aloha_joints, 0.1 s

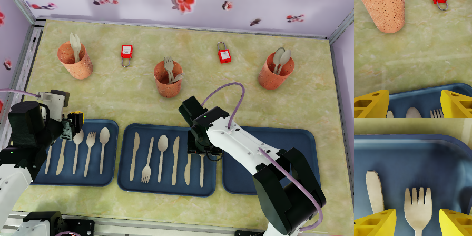R joints 39 111 72 -52 1 36, 271 -101 20, -2 -2 -100, 1 -100 2, 43. L joints 3 66 33 -10 9 8, 326 305 122, 74 -10 -67, -13 -99 1, 50. Camera 57 -23 879, 34 1 -94, 7 -100 1
[0.060, 1.144, 0.578, -0.169, 0.161, 0.135, 0.53, 0.675, 1.940, 1.258, -0.906, 0.009, 0.634, 0.46]

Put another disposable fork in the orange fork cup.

[0.060, 1.144, 0.578, -0.169, 0.161, 0.135, 0.54, 0.676, 1.949, 1.220, -0.853, 0.012, 0.634, 0.45]
